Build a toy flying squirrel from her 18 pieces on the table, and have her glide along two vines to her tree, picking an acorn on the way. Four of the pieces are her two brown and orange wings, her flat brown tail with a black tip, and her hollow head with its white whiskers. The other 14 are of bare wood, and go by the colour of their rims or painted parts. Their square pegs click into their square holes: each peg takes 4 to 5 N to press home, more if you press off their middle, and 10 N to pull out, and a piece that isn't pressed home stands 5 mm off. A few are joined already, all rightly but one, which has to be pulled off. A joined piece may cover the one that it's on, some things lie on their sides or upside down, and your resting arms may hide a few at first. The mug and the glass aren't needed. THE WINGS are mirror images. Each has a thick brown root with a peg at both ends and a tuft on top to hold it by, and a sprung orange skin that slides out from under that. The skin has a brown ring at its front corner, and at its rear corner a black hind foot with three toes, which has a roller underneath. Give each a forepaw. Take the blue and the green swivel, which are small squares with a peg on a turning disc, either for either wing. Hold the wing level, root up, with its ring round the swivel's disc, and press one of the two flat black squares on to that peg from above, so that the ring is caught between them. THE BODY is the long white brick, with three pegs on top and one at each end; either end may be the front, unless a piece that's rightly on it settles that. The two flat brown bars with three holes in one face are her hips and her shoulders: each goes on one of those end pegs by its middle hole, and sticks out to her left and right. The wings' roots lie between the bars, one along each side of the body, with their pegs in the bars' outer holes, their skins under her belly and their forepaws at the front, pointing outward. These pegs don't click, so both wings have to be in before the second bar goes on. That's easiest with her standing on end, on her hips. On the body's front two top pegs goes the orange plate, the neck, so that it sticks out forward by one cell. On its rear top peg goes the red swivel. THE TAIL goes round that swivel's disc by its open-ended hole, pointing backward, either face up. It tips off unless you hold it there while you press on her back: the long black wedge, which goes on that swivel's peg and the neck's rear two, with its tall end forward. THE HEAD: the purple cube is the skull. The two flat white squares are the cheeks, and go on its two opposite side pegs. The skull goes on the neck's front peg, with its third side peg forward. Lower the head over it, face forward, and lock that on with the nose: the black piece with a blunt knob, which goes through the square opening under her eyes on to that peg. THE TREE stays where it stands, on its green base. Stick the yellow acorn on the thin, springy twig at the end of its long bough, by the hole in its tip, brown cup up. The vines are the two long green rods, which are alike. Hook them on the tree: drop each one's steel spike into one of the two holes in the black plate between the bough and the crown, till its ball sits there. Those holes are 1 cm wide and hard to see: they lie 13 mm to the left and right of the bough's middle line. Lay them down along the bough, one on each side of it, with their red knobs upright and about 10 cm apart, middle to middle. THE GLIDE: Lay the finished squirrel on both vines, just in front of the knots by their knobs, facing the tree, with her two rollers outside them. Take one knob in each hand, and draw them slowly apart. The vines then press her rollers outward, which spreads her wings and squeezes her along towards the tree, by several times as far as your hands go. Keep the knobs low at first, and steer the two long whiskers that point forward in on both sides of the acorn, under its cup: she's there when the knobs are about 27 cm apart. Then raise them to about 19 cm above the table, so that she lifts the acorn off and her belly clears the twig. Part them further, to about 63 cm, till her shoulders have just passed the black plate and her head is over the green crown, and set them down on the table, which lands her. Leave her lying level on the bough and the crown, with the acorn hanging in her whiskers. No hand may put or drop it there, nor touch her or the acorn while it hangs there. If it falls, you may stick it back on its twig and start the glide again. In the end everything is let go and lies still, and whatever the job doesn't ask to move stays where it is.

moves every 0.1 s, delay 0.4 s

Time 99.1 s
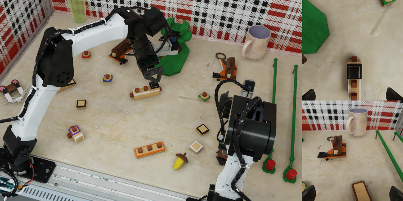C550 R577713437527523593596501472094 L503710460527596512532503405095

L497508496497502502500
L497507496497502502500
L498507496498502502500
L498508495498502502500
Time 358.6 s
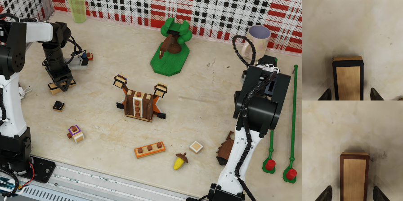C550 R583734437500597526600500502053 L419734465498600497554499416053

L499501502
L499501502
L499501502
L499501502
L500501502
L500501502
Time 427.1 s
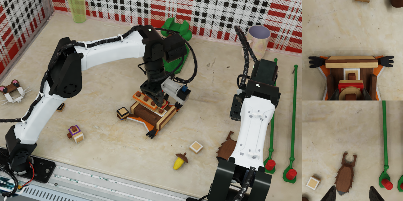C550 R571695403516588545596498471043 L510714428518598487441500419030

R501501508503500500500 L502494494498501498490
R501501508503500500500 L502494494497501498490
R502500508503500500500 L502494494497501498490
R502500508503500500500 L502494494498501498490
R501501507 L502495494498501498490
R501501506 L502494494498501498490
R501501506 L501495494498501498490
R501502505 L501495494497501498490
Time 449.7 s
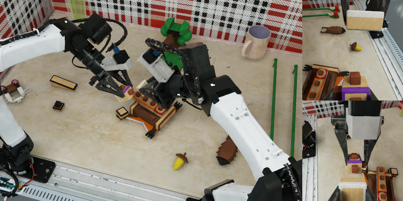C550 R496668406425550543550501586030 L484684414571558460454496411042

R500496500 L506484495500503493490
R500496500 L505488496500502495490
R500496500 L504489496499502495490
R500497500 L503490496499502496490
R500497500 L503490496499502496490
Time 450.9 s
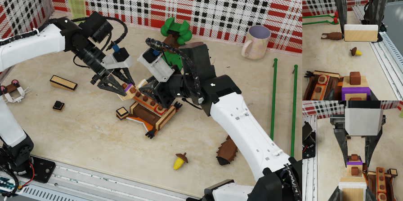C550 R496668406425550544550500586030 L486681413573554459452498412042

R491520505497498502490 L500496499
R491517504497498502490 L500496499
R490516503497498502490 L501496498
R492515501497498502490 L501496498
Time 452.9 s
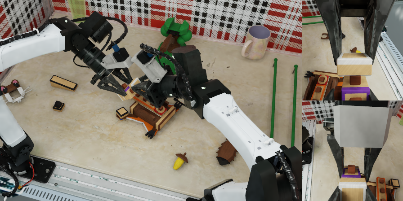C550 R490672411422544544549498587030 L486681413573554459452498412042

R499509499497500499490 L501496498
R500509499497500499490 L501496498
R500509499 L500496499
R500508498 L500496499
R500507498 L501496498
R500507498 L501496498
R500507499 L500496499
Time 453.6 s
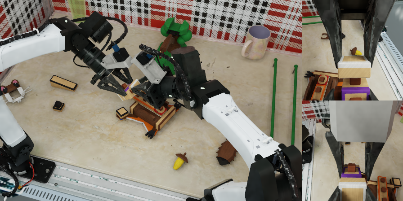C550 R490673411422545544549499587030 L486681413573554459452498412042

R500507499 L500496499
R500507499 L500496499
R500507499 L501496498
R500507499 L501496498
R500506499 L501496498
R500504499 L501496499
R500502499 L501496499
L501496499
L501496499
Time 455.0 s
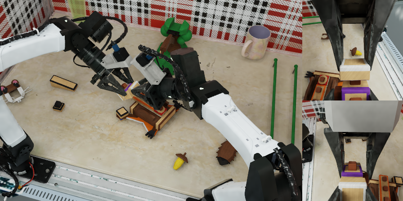C550 R490675411422546543549501587030 L486681413573554459452499412042

R506492494501500499490
R503493497
R500494499
R499496502
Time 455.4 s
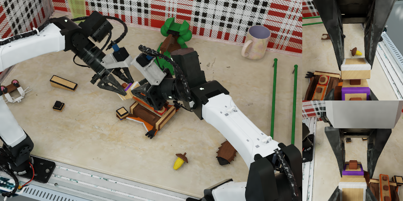C550 R490675410423547543549501587030 L486681413573554459452499413042

R499497502
R498497502
R497498503
R498498503
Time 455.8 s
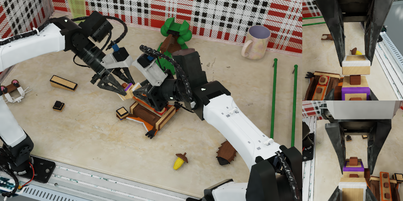C550 R491675410423548543549502587030 L486681413573554459451499413042

R499498502
R499498502
R499498501
R499498501
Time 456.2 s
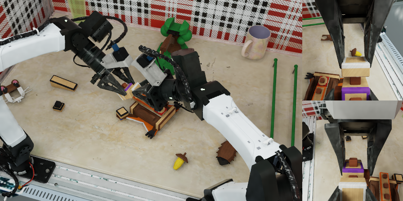C550 R491675410423547543549501587030 L486681413574553458451499413042

R499498501
R500498501
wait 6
R501497500
R502495499
R505492497
R508488495
R506489495
R503489496
R500492498
R498495499
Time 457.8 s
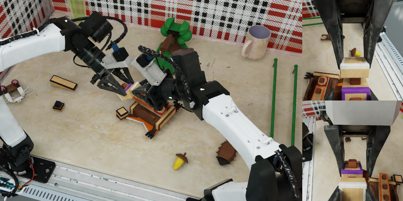C550 R490675410423547543549500587030 L486681413573553458451499413042

R497496500
R498496501
R497497501
R498498501
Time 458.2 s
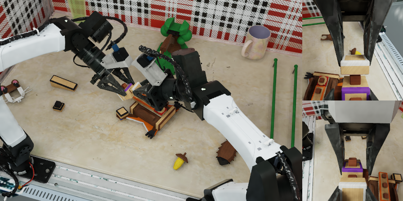C550 R491675410424548543549500587030 L486681413573553458451499413042

R498498501
R499498501
hold
hold
hold
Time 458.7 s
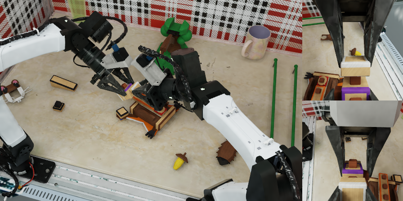C550 R490674410423547543549500587030 L486681413573553458451499413042

hold
hold
hold
hold
hold
hold
hold
R500498500
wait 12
R499500500
R498501500
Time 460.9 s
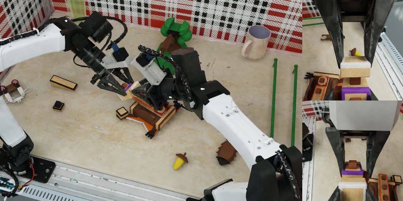C550 R490674410423547544549500587030 L486681413573553458451499413042

R498502501
R498503502
R497504503
R496506504
R496513503498500498490 L502494498500501498490
R498512502498500498490 L502494498
R498512501497500498490 L502493498
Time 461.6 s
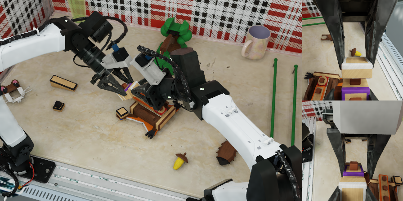C550 R490674410423546544549500587030 L486681413573553458451499413042

R499512501497500498490 L502493498
R499512501497500498490 L502493498
R499511501498500498490 L503493498499501497490
R499511501498500498490 L503493498499501497490
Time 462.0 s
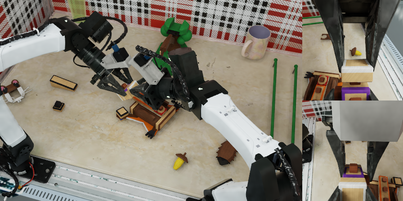C550 R489674411423546544549499587030 L486681413573554458451499413042

R499511501498500498490 L503493498500501497490
R499511501498500498490 L503493498499501497490
R499511501497500498490 L503493498499501497490
R499511501 L503492498499501497490
R499509500 L503491497499501496490
R500508499 L503490496499502496490
R500507499 L504489496499502495490
R500507499 L504488496500502495490
R500507499 L504488496500502495490
R500505499499500499490 L504489496499502495490
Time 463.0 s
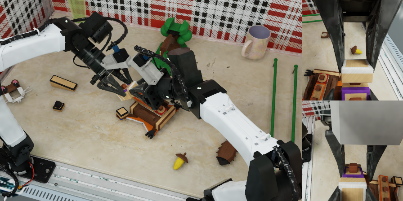C550 R489675411423547544549499587030 L486682414573555459452498412042

R500501500500500500490 L504489496499502495490
R501500500 L504488496500502495490
L504488496500502495490
L504488496499502495490
L504488496500502495490
L504488496500502495490
L504488496499502495490
L504488496499502495490
L504488496500502495490
L504489496499502495490
L504488496500502495490
R502499499 L504489496500502495490
R504498498500499501490 L504488496499502495490
R508496496500499502490 L504488496499502495490
R510495494500498503490 L504489496499502495490
R510495492501498503490 L503489496500501496490
R506499491500497502490 L502491497
R501505492499497501490 L502493497
R498509495 L501493497
R497511497 L501493497
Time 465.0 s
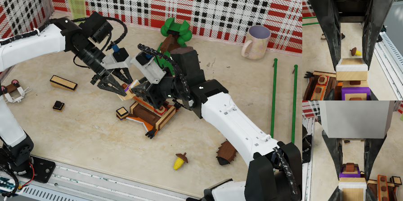C550 R490674412423546544550500587030 L486681413574553458451498413042

R496509498 L500493497
R497508499 L500493497
R496507499 L500493497
R497506498 L500493497
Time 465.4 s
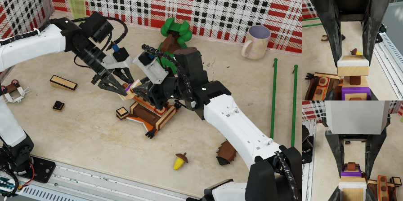C550 R491674411422545544549500587030 L487681413574553458451500413042

R497505498 L500493497
R497505498 L500493497
R497505498 L500494498
R497505498 L500494498
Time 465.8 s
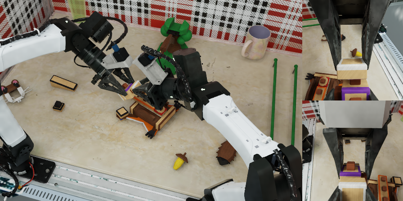C550 R491675411422545544549501587030 L487681413574553458451500413042

R498506498 L500494497
R498506498 L501495497
R498506498 L501495498
R498506498 L501495497
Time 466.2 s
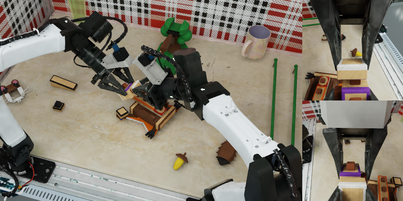C550 R491675412422544544549500587030 L486681413574553459452499412042

R498506498 L501495497
R498506498 L501495498
R498506498 L501495497
R499505498 L502494497500502497490
R499504498 L502493498500502497490
R499504498 L502493498500502497490
R500504498 L502493498500502497490
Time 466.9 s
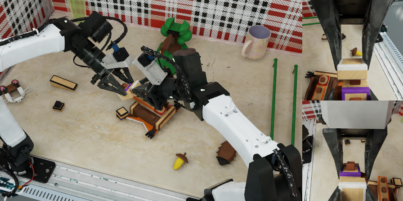C550 R490675412421544544549500587030 L486681413574554459452499412042

R500504498 L503493498500502496490
R500504499 L503492498500502496490
R500504499 L503494499500501497490
R500504499 L501498500501500499490
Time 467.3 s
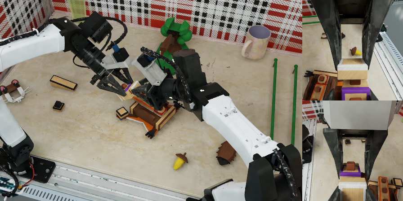C550 R490675411421544543548500588030 L486681413573554459452498412042

R500504499 L501499501
R500503499
R500503499
R500503499
R500503498 L501498501
R500503499
R500503499
R500503499
R500503498
R500503499
R500503499
R500503499
R500503498
R500503498
R501503499
R501503499
R500503499
R500503498
R502501498 L501500501
R504499497 L500501501500500500490
R506496495
R508493494
R510491493
R507492493
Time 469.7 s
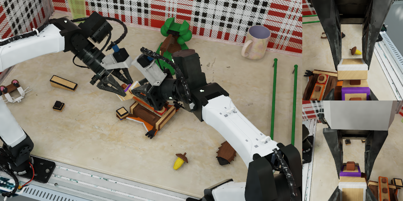C550 R490675411421544543548500588030 L486682413573555459453498412042

R504491496 L499502500
R501492499 L499503500
R500494501 L499503500
R500494501 L499503500
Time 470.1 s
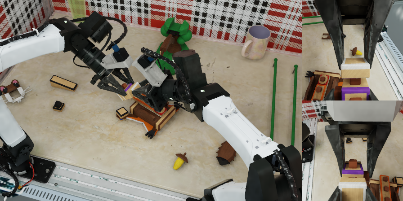C550 R490676410421545542548501588030 L486681413574554459452499412042

R499495502 L499503500
R499496502 L499502500
R499496502 L499502500
R499495502 L499502500
R500495501 L500502499
R500495501 L500502499
R500495501
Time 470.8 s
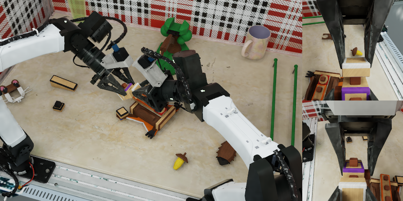C550 R490676410421545542548502588030 L486681414574554459453499412042

R500495501
R500495501 L500502499
R500495501
R500495501
R500495501
R500495501
R500496501
R501496501
R501497501
R501497501
R501498501
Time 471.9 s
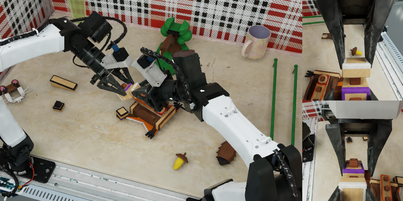C550 R490676410421545542548501588030 L486681413574554459453498412042

R501497501
R501498501
R501498501
R501498501
R501498501
R501497501
R501497501
R501497501
R501497501
R501498502
R500499502
R499500502
R498501503
R497502503
R496503504
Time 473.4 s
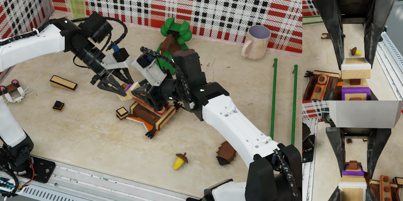C550 R490675411421545542548501588030 L486682413573554459452498412042

R496508503500500499490 L502494499501501497490
R497506503 L502494499501501497490
R499505502 L502494499501501497490
R499504501 L502494499500501497490
